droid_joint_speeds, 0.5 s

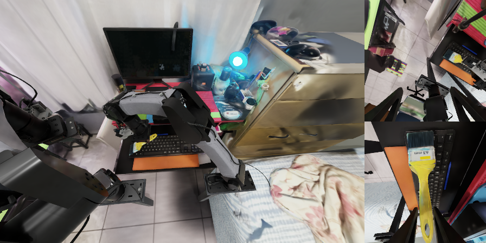R joints 61 132 110 -74 9 -26, 221 128 46, 6 -17 -98, 100 -4 7, 32. L joints 47 62 69 -87 4 16, 123 354 211, 15 8 -99, 52 -86 1, 92. Camera -85 2 570, 60 -8 -79, -9 -100 4

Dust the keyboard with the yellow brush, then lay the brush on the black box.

[-0.04, -0.33, -0.01, -0.03, -0.16, -0.10, 1.00, -0.24, -0.21, -0.27, 0.23, -0.07, 0.00, 0.45]
